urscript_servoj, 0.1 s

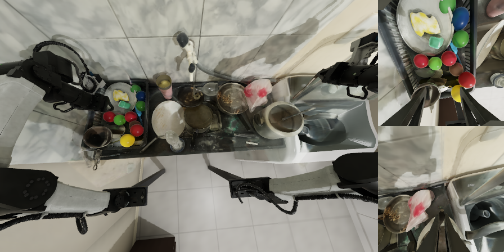R joints -34 114 113 -46 -15 -14, 466 -575 319, 69 -16 -71, -24 -97 -1, 10. L joints 10 114 102 -70 3 19, 410 370 210, 15 -3 -99, -17 -99 0, 62. Camera 172 10 666, 27 -5 -96, -6 -100 3
servoj([-0.5981, 1.9901, 1.9644, -0.7958, -0.2558, -0.2520]) # right
rq_move(228) # right
servoj([0.1688, 1.9853, 1.7882, -1.2255, 0.0525, 0.3319]) # left
rq_move(86) # left

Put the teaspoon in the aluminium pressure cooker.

servoj([-0.6241, 1.8573, 1.6881, -0.7978, -0.2605, -0.2962]) # right
rq_move(245) # right
rq_move(83) # left
